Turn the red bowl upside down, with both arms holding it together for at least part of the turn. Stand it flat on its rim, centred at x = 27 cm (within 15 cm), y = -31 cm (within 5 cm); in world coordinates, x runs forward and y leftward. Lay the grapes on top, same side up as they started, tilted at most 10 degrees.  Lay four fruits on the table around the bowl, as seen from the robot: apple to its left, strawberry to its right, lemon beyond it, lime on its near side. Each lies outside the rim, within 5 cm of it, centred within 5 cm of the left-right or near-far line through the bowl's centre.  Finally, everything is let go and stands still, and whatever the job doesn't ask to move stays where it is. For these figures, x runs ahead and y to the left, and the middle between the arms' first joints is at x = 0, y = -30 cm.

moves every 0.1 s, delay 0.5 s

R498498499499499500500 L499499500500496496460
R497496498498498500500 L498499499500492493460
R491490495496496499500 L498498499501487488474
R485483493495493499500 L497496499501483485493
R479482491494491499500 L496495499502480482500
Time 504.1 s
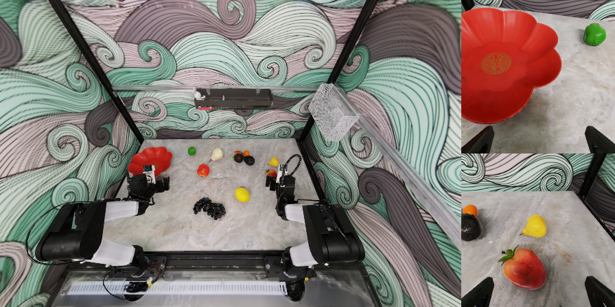C550 R562681361516537591599494485095 L401690360500555584599490506094

R476486490492490498500 L494493498502478481500
R475494487489490498500 L493491499503478481500
R475498485488490498500 L493489499503477481500
R475498485489491498500 L493488500503477481500
R475498485489491498500 L494487501503477481500
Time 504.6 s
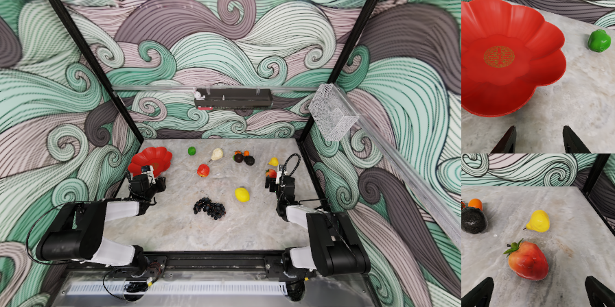C550 R559678359511542590599493491095 L401691360496556583596478519048

R475497485490491498500 L493486503504476481500
R476496485490491498500 L493487502504476481500
R475495484491491498500 L493488501504476481500
R475495484491491498500 L492488500503476481500
R475495484491491499500 L492487500503476481500
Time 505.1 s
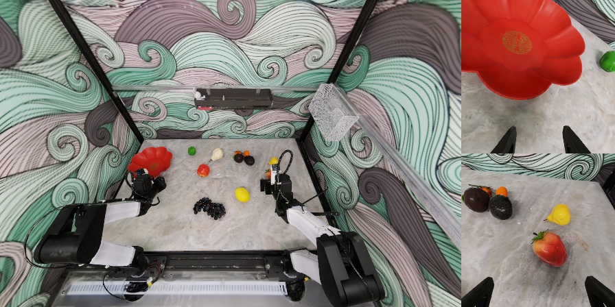C550 R549678353501553585600491504095 L400691358488559580580458543048

R476495485491492499500 L493487500503476481500
R475494485491492499500 L494488499503477481500
R475494484491492500500 L494490498503477481500
R476494484491492500500 L493490498503477481500
R477496484491492500500 L494490498503476481500
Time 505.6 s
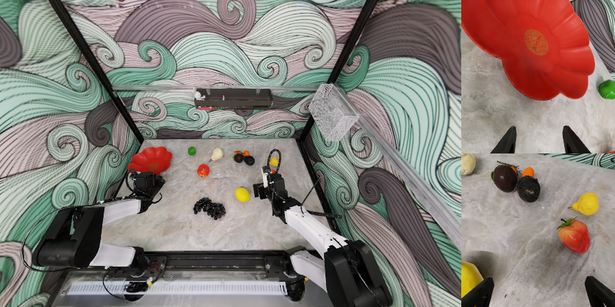C550 R539678346492564576598490519095 L398689358481562576554442561048

R477498484491492500500 L494489498502476482500
R477502485490493500500 L494489498502476482500
R479504486490493500500 L494490497502478483500
R481505488490494500500 L495492496501480484500
R484502491492495500500 L495493495501483487500
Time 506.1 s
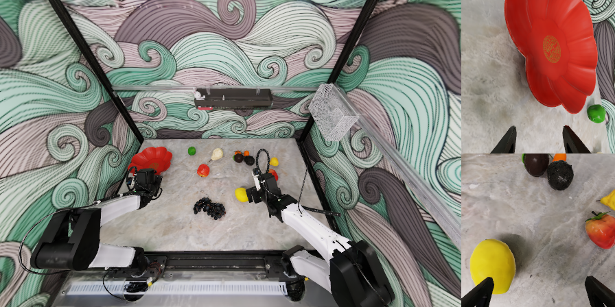C550 R529678340484573567594491532095 L397688357476566571521432570048

R487502494494496500500 L495492497501485490500
R490502496496497500500 L496492498501488492500
R492503497496497500500 L496492499501489493500
R493503498497497501500 L496492499501490494500
R492503499497497501500 L495493499501491494500
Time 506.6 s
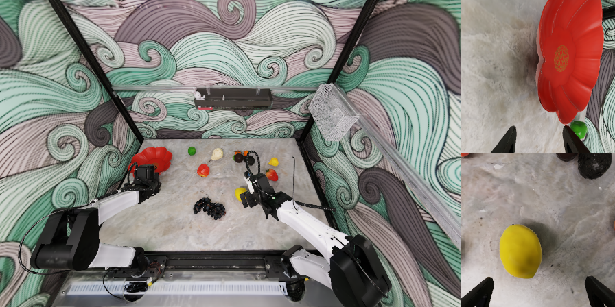C550 R521681335479580556590494543095 L397687357474571566489430571048

R492503499497497501500 L495493499501491495500
R493501500498497500500 L495493499501493496500
R494498501 L496493500501495498500
R495495502 L496493500501497499500
R495495502 L496493501
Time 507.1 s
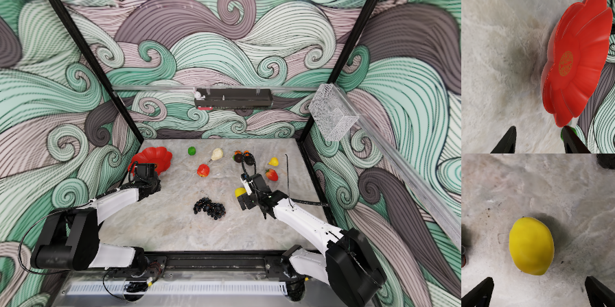C550 R519684333477583550589496546095 L397686356474573563474432569048

R496495502 L496492501
R496496502 L496493501
R498498501 L497494501
L498496500
L499498500
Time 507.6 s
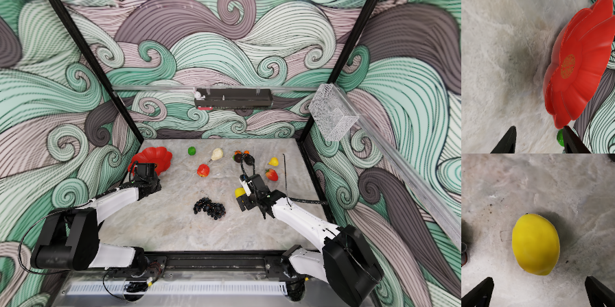C550 R518685332477584548588497547095 L397686356474574562469433568048

hold
hold
hold
R497508505 L497504505500499501500
R493517510 L495509509
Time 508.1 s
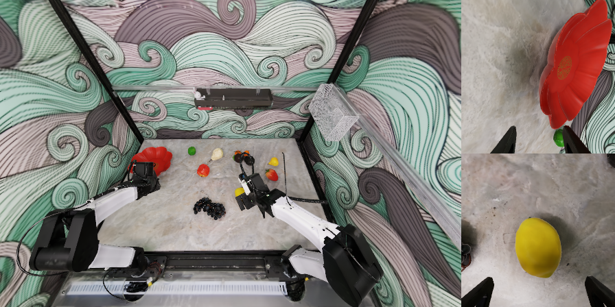C550 R517684332476584548588497548095 L396685356473574562468433567048

R491523515 L493516514
R490522517502501502500 L492522516499498500500
R491517517504501503500 L493521516
R493510513504501503500 L496514514
R495509510504501502500 L497510513
R497510508503501502500 L498510512
R498512507 L498512510
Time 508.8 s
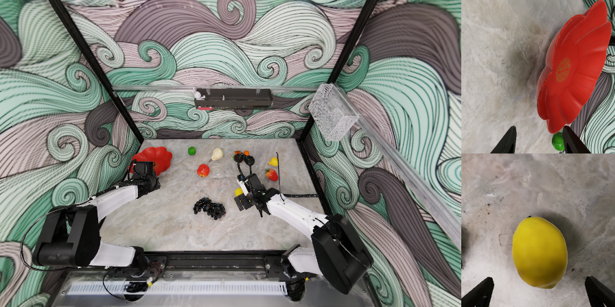C550 R515691335478586545587497549095 L394688359472574561467433567048

R499512505 L499513509
R500512504 L500513508
R500512504 L500513509
R500512503 L500513509
R501510502 L501511507
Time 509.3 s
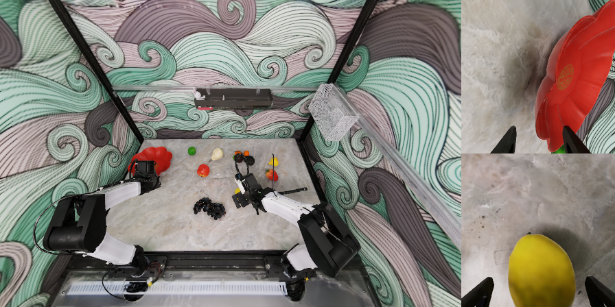C550 R513695339476585548587497549095 L392691362471574561465433565048

R502507501 L502510505500503500500
R503505500 L502508503500503500500
R503505499 L503509502499503500500
R503505498 L503510501498503500500
R503505498 L503511500498503500500
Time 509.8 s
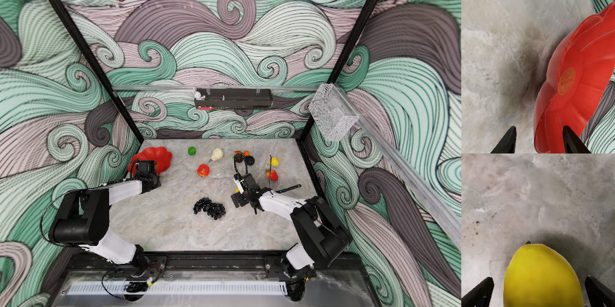C550 R512698341476584548587497549095 L391693365470574561465432565048

R503504499 L503509500
R501502499 L502506500
L501503499
L501503498
L500503497
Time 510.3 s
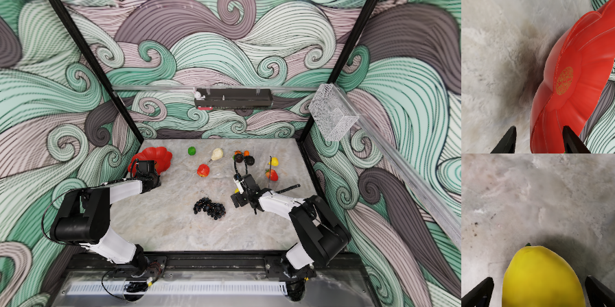C550 R512698341476584549587497549095 L391694366471573561466432565048

L500503497
L500503497
L500502498
hold
hold
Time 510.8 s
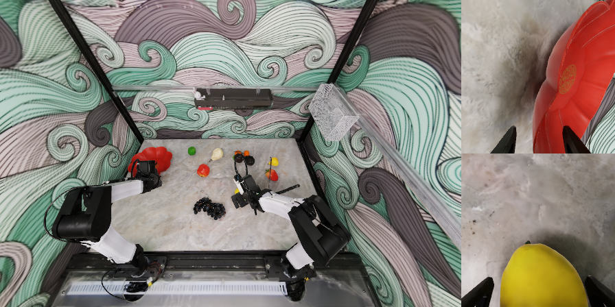C550 R512699341476584549587497549095 L391695366472573562467432565048

hold
hold
R500499500500500500465 L500500500500500500460
R501499500500500500465 L500500500500500500460
R501499500500500500482 L500499500500499500473
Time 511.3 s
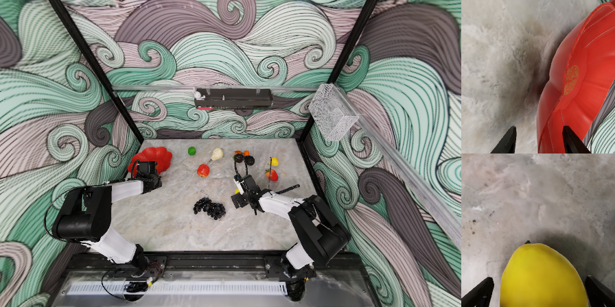C550 R512699341476584549587497548095 L391695365472574561467432566048

R500499500500500500495 L500499500500500500493
hold
hold
R500498500500500500506
hold
R500490500 L501492498
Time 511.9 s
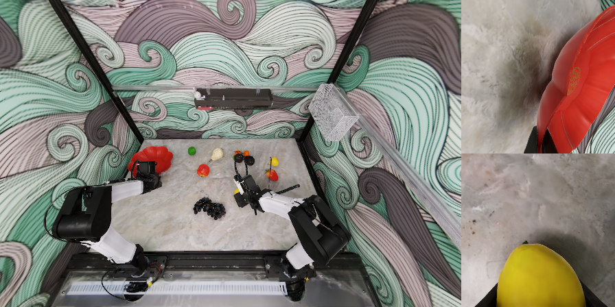C550 R512699341476584549587497548064 L391695365472574562467432566005

R500481501 L503485497500502500496
R491476511500498500500 L505478494500509500496
R481472524501495501500 L507472492500515500496
R472478534502493501500 L507469494502520500496
R470491534500492499500 L506470495503522501496
R476502526498492498500 L507476497503521501496
R476504526498491498500 L509478498503521501496
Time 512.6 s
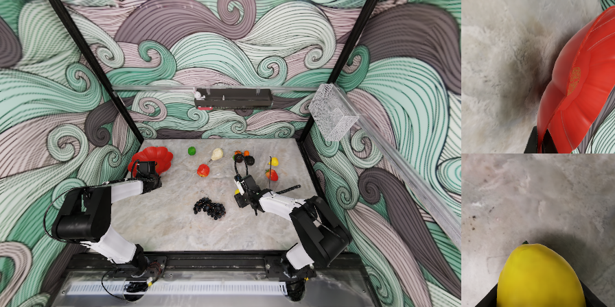C550 R512698340476585547587497548064 L392695365472574561468433567005

R473501529499491499500 L510478498504521501496
R470499532500490499500 L510476499505521501496
R469500533500490499500 L509473499506522501496
R470501532500490499500 L509472499506522500496
R472503530500490499500 L509472499506522500496
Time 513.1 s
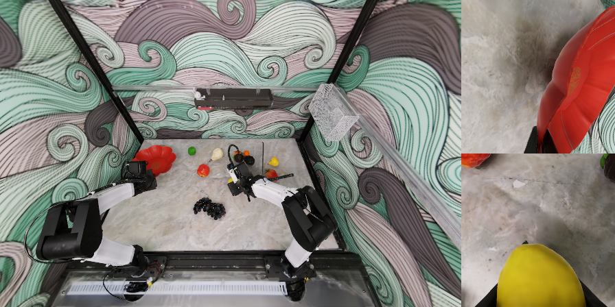C550 R502692353472584547584498554064 L393688360487577563483436575005

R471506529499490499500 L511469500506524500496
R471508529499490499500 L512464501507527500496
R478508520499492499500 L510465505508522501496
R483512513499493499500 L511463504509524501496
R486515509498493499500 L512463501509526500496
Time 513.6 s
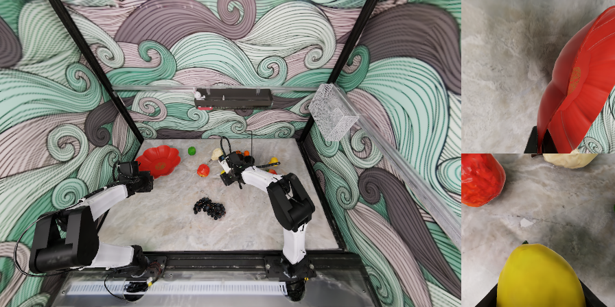C550 R491691368468583545579497561064 L394685356502578563499437578005

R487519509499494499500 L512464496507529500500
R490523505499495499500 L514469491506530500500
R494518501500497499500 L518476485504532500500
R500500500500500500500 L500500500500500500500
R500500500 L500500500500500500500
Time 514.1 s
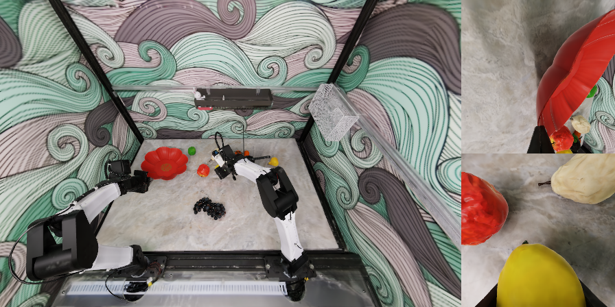C550 R484694377465584543575497566064 L396679354519577561519436575000

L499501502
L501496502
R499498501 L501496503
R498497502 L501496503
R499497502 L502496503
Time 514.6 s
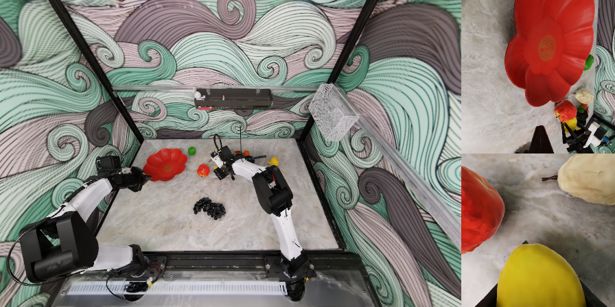C550 R483698378466585540574498567064 L397674352530576557534435568000

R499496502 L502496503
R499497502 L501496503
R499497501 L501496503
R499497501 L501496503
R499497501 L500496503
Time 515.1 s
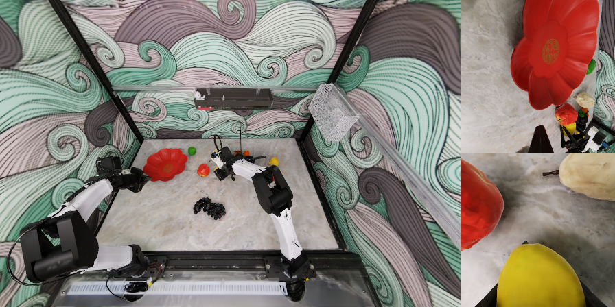C550 R483699377466585540574498567064 L397675352529577557532436569000

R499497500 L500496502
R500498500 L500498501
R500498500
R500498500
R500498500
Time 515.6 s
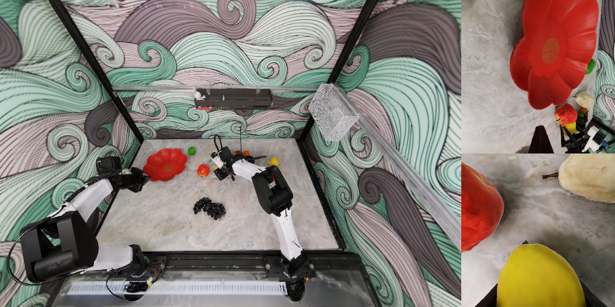C550 R483699377466585541574498567064 L397675352529576558532435569000

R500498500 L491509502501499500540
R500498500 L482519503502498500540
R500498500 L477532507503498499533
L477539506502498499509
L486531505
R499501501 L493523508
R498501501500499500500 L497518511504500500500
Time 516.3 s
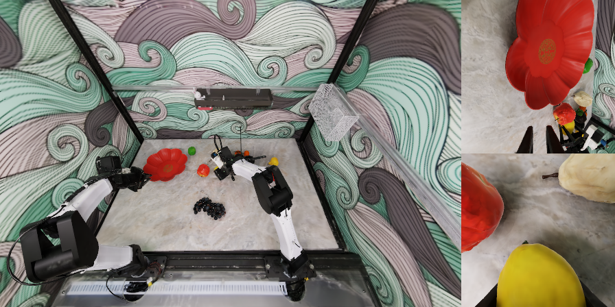C550 R483699377466585541574498567064 L395675354530575560533434567039

R497501501 L498520509
R497501501 L500518504
R496502502 L502515503
R496502502500498500500 L503513504
R495502503 L504515503
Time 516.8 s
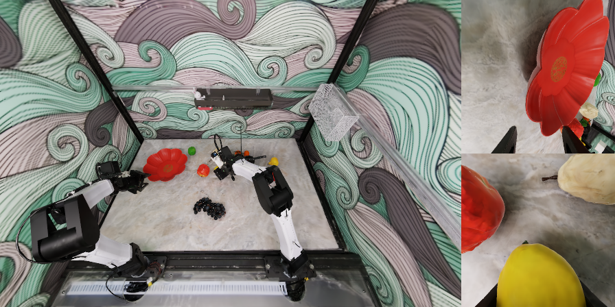C550 R483698377465584541574498567064 L389686358529573562531432566047

R494502503 L505515502498498498500
R493502503501497500500 L506514502498498498500
R493503503 L505514501498498499500
R493503504 L504514500497498499500
R493503504 L503513498497498499500
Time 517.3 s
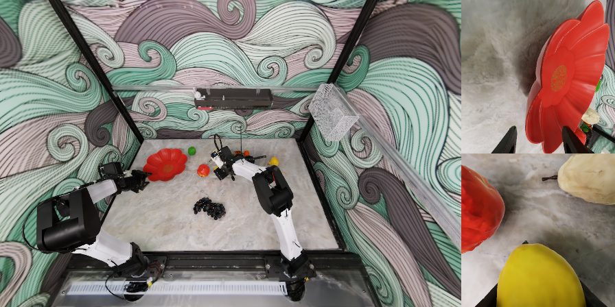C550 R483698377465584541574498567064 L388689361528572563532431565047

R494503504 L502511496497498499500
R494504503 L501509496497498499500
R494505503 L501509495497498499500
R495506502 L502509495496498499500
R497509500 L502509495496498499500
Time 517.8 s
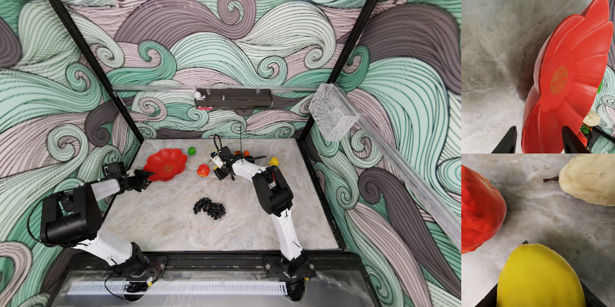C550 R483698378465584541573497568064 L390692363530571564531430564047

R500512498 L502509495497498499500
R501511498 L501508495497498500500
R501505499 L500505496
hold
hold
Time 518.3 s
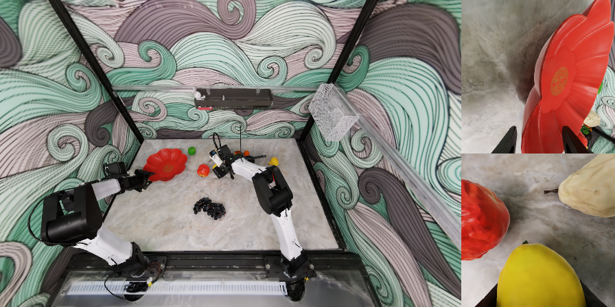C550 R481696379464583542572496569064 L390692363529571564531430564047

hold
hold
R500499500500500500525 L501499500500501500460
R500499500500500500525 L501499500500501500460
R501499500500500500514 L500501499500501500473
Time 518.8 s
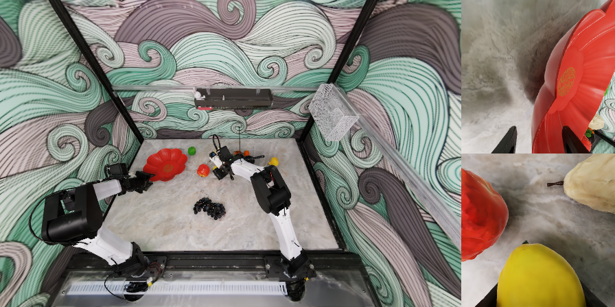C550 R481699379464584541572497569064 L390694362528573562529432567047

R501498500 L500503497499500500494
R500489500 L499502498500501500495
R501479500 L499502498500501500495
R500466499498501501500 L499501498500501500495
R500455496496501502500
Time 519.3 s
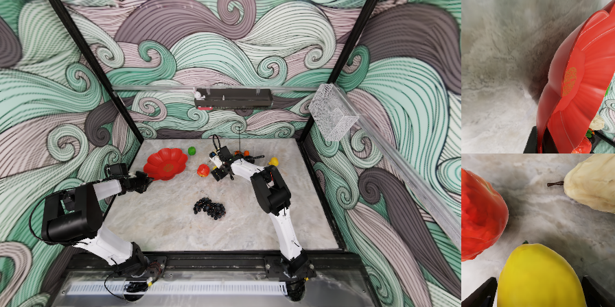C550 R481699379464584541572497569088 L390695362528574562529432567006

R501460495496501502500 L500501498
R501456490492502503500 L500501489500505500496
R501454485488503504500 L500501480500509499495
R501460486489503504500 L501501479500508499495
R497466478484504505500 L502501467498513499495
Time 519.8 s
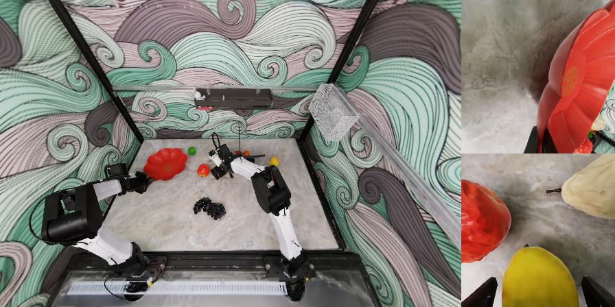C550 R480694380464584540572498570088 L390695361528574562529432568005

R495476469478505505500 L503500457498517500496
R497484473480505504500 L504500463497515499496
R491496468478505504500 L506500460497517499496
R487511459473505503500 L509500458497519499496
R488516464476504502500 L509500463497516499496
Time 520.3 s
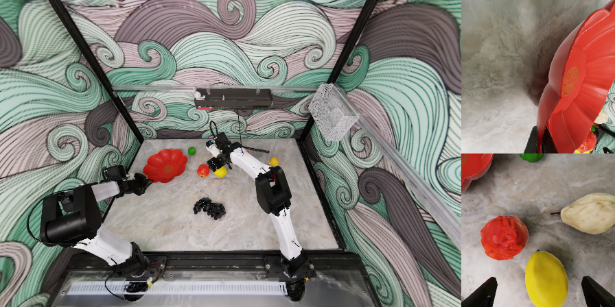C550 R477679379459584535571505570088 L389695359531573561534431564005

R482513461477504503500 L508500462497517499496
R480509459477505504500 L510500461497519499496
R481506465480505504500 L509500464497517499496
R478507464479505505500 L508499464497518499496
R477509462477505506500 L509499464497519500496
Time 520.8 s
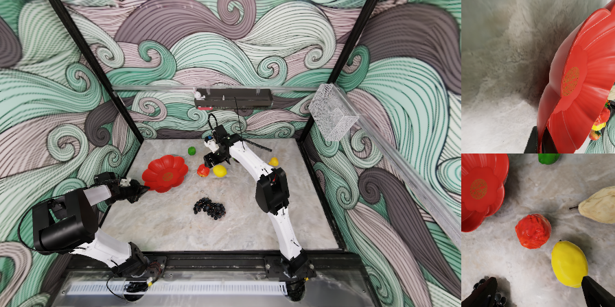C550 R471670370453586519573526563088 L388695346542573554546432556005

R482509468479505504500 L507499469497517499496
R482515469478505504500 L508500469497518499496
R485520471478505504500 L508500471497518499496
R487522474479504504500 L508500471497517499496
R490525479481504503500 L508500473496515499496
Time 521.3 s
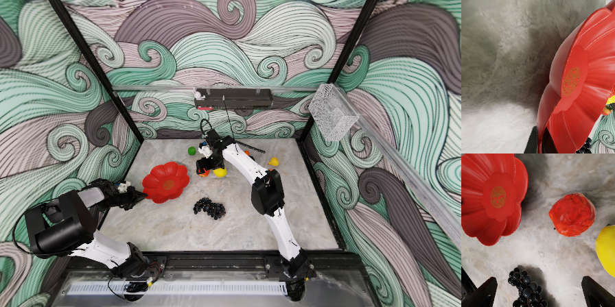C550 R463670358447585503572543554088 L389695335551573545557432546005

R492524485485503503500 L507500476496512499496
R494523488487503503500 L506500479496510499496
R496522490489502502500 L504499482496509499496
R496520491490502502500 L503500484496508499496
R496518492491502501500 L503499485496507500496
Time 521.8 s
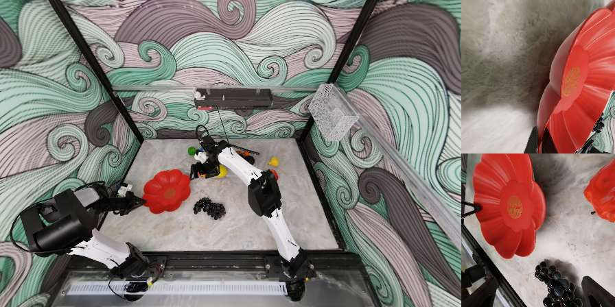C550 R456673349441580488571558540088 L390695328559573535564432535005

R498519492491502501500 L503499485496506500496
R498519492491502500500 L503499485496506499496
R499519492491501500500 L502500486496505499496
R500516493493501499500 L502500488496504499496
R501514493494501499500 L501499491496503499496
